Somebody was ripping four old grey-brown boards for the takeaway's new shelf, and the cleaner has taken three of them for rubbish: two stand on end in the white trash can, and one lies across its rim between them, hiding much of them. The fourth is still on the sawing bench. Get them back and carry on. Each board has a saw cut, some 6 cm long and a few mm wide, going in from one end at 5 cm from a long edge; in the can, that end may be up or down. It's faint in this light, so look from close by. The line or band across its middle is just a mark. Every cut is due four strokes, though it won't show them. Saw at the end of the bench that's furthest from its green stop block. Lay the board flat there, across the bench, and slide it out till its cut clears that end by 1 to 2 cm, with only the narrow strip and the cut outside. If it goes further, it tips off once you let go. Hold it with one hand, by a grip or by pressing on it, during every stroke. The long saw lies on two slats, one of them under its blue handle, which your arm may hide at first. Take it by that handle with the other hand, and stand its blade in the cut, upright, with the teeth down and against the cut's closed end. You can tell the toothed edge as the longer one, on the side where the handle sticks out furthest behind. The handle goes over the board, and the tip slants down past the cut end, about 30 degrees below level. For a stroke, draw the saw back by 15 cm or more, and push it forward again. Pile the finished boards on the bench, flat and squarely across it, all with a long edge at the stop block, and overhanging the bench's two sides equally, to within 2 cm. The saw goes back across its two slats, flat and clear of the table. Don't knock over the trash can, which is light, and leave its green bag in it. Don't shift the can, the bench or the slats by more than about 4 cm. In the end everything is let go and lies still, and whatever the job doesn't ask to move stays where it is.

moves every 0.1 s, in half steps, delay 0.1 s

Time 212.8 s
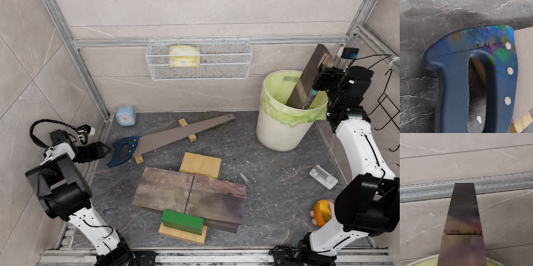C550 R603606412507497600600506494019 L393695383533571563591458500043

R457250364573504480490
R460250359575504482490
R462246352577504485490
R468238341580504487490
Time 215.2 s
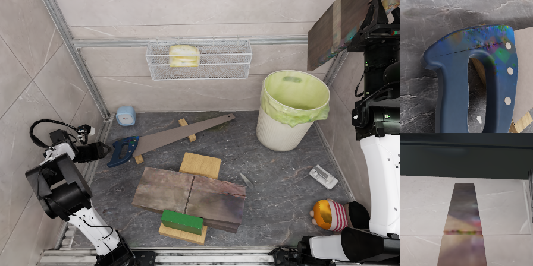C550 R592545373505441580600499493019 L393695383533571563591458500043

R501516513
R500508506
R500504503
R500504503
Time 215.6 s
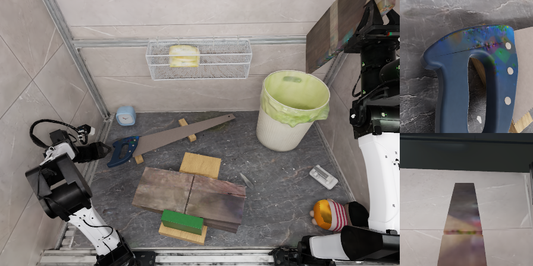C550 R592547375505442582600499493019 L393695383533571563591458500043

R500504500
hold
hold
hold
hold
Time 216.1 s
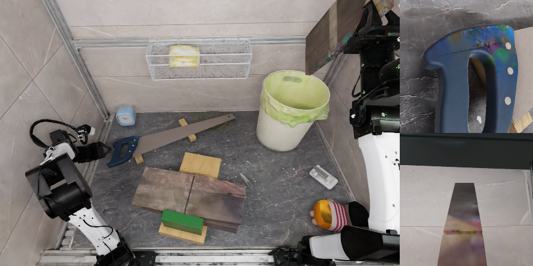C550 R592547376505444582600499493019 L393695383533571563591458500043

hold
R500498497
R473490481511488485490 L531480496497500484537
R445484466520478469490 L561462491493500468537
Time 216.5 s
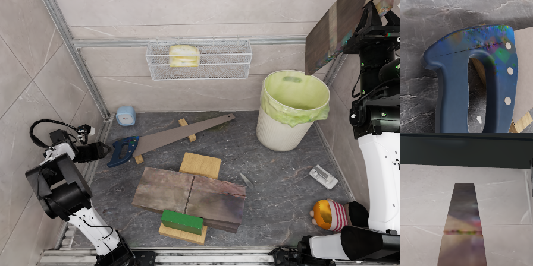C550 R592548376505444583600499493019 L393695383533571563591458500052

R408490442527466446490 L600422491494502452519
R386490417538460431490 L632382497498506440500
R374500398541460423490 L646350504503508438500
R370508391544460420490 L646336504506506438500
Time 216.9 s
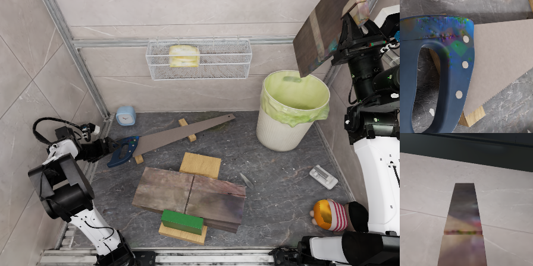C550 R580553374478443579597477511019 L405688383546566559581441503080

R371526395543464419490 L643342498502506436500
R372546405541466420490 L642348494499508436500
R373570421540468421490 L639350494497512436500
R379586434538468423490 L638348492495514437500
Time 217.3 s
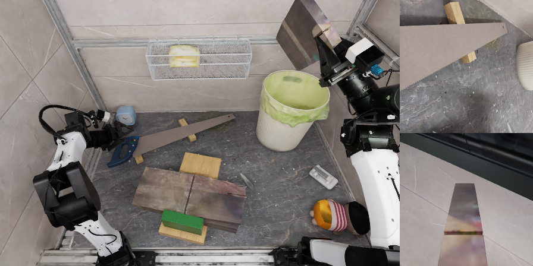C550 R561559360440447560577441524019 L426667384564550558562421500080

R387598448540470424490 L637342491495516440500
R393606456542470427490 L634336488496520442500
R397614463546468432490 L630332486495524443500
R401624470549466435490 L627330483495526446500
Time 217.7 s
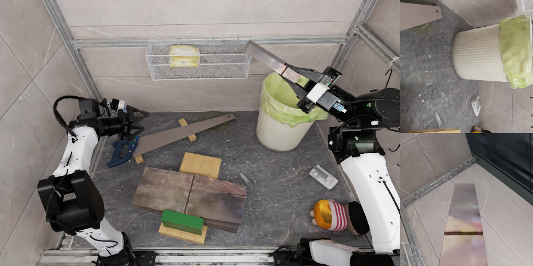C550 R542574351413467536544414527019 L448647385580533550538407501080

R407634483550464442490 L624330480493530447500
R409644498550462448490 L623328476493532450500
R421642514543466459490 L615334472495534456500
R429636520537468467490 L606342472496534463500
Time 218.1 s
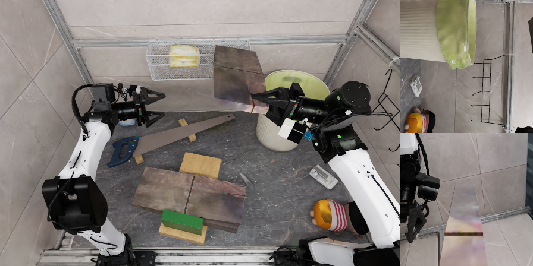C550 R526591345401488508513402513019 L468626384592515537514401504080

R451598520527478479490 L580386479499528474500
R466562517522486488490 L556430490499520484500
R484522506522492494490 L527472497498512491500
R493498498523496498490 L513486499500506494500
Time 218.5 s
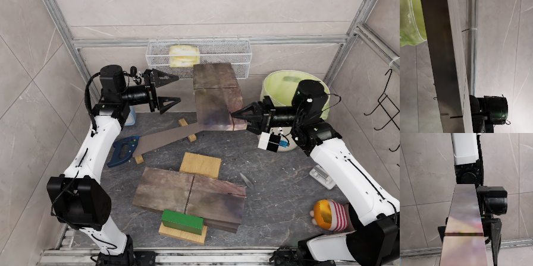C550 R518609349400500496500401511019 L480609381597503524502400504080

R496488496521498500490 L506490497503504497500
R496488496520498501490 L506488495506504497500
R496488496517496501490 L506492495507504499500
R496490496514496501490 L506492495507504499500
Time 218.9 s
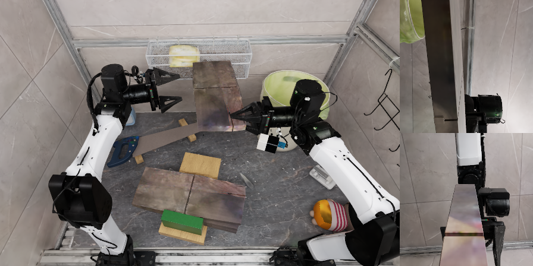C550 R518609349400500495499400507019 L481608382597502524500400505080

R497490497513498502490 L504496496
R497496497508498500490
hold
hold
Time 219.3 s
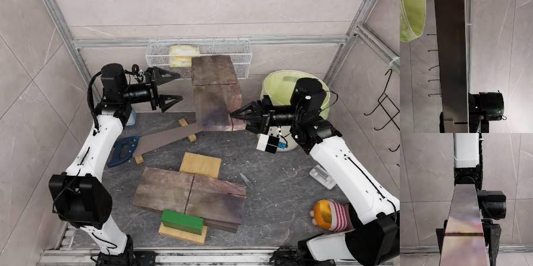C550 R518607348400500495500400502019 L482607381598500522500400502080

L501504501
L500504503
L499504501
L499504501
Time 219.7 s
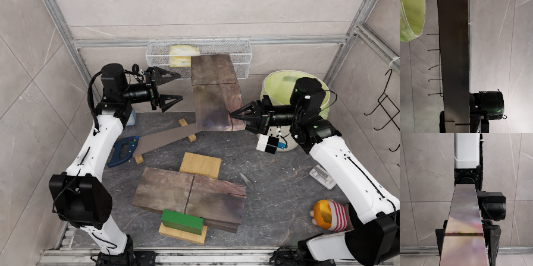C550 R518608348400500494500400501019 L482607381598500522500400502080

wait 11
L517502507497496500500
L535504515497492500500
L554506519497492500500
L564508521496492498500
L564504523496492498500
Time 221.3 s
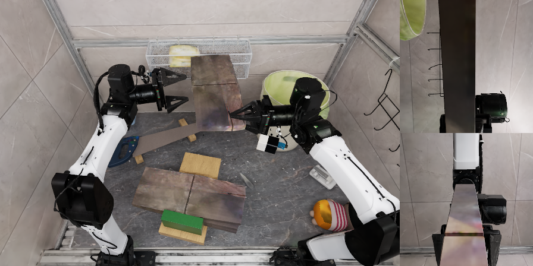C550 R518608348400500494500400501019 L488609381598501521500400504080

L562496525496490498500
L557486519500492497500
L550478511503496497500
L528476507506496497500
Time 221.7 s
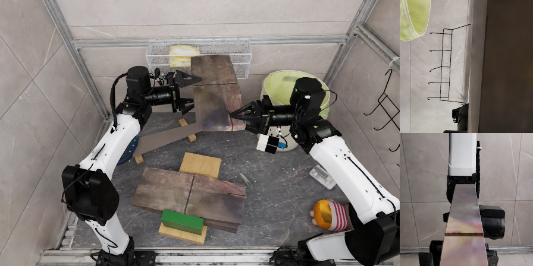C550 R518608348400500494500400501019 L498612383598502521501400508080

L512476508506494497500
L502478509506494497500
L501478507506494497500
L501478504506496497500
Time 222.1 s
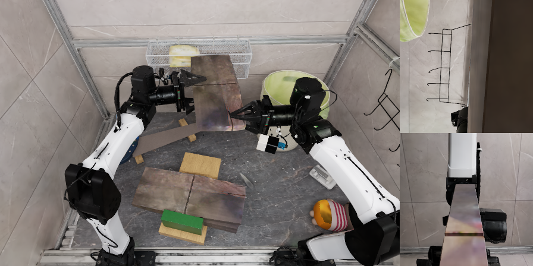C550 R518608348400500494500400501019 L501612383598502521501400508080

L501476504506496497500
L503480503506496497500
L501486501
L501494501
